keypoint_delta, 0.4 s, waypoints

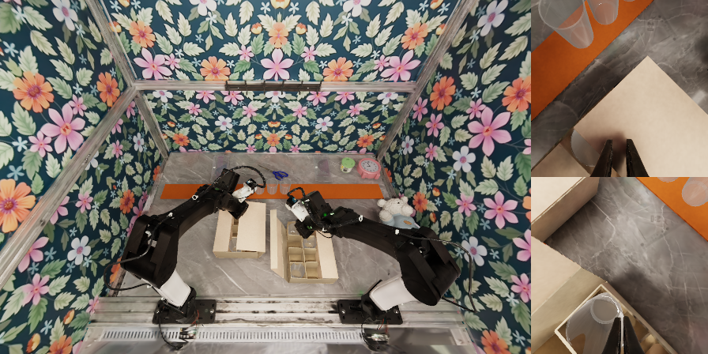R 129 804 411, -35 86 37, 71 -1 70, 3. L -88 780 470, 35 88 33, 70 -1 -72, 13. Camera 883, 0 78 63, 100 0 0

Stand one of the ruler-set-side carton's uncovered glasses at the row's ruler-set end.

R502488498511508487504509481 L493481498518490501520498489
